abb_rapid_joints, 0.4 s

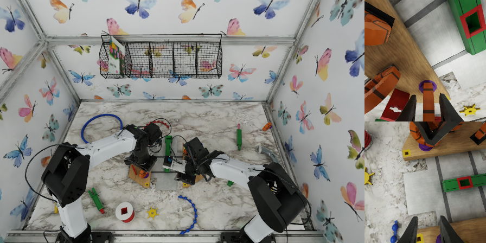R joints 37 92 49 -20 -23 -38, 240 -40 75, 11 58 -81, 99 -17 1, 32. L joints -37 108 79 -61 1 -6, 275 100 72, 0 0 -100, -51 -86 0, 32. Camera -122 -60 883, 63 0 -78, 0 -100 0
T_ROB_R: MoveAbsJ [36.7,91.5,49.3,-20.4,-23.2,-37.9], vmax, fine, tool0;
T_ROB_R: g_MoveTo 32.1;
T_ROB_L: MoveAbsJ [-37.0,107.9,78.5,-60.6,1.1,-6.0], vmax, fine, tool0;
T_ROB_L: g_MoveTo 32.4;

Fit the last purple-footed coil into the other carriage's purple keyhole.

T_ROB_R: g_MoveTo 32.9;
T_ROB_L: MoveAbsJ [-37.0,106.9,78.8,-61.1,1.1,-6.2], vmax, fine, tool0;
T_ROB_L: g_MoveTo 33.0;
